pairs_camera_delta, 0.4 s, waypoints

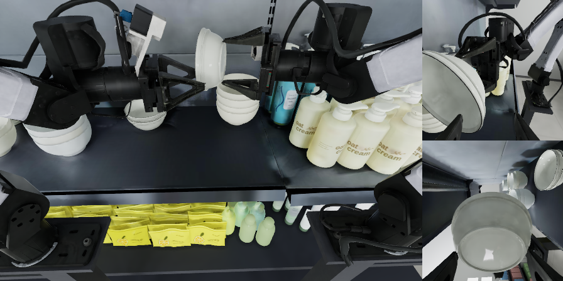R 36 -153 417, -98 -10 16, 2 78 63, 76. L -31 -110 384, 98 -10 16, 18 63 -75, 57. Camera 393, 0 -75 -66

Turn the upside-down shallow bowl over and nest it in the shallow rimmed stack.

R: position x=+2 y=+5 z=-6 rotation rx=+1.0 ry=-0.8 rz=+0.0 grip=-41 | L: position x=+4 y=-2 z=-3 rotation rx=+0.1 ry=+0.6 rz=-0.4 grip=-1
